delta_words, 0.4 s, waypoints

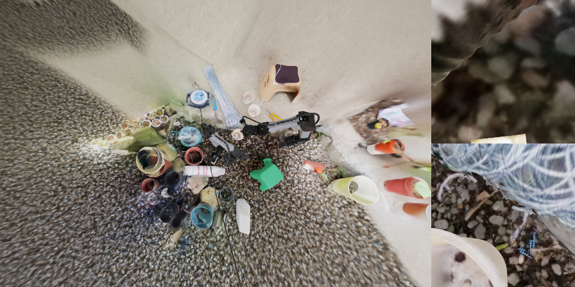R 223 1033 350, -44 85 30, 74 16 65, 6. L -19 1308 108, -36 60 -71, -87 4 48, 33. Camera 1327, 0 97 23, 100 0 0

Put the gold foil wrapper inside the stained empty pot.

R tipaway 0 close 6 L right 25 up 88 away 58 tipaway 12 cw 17 tipright 12 close 6
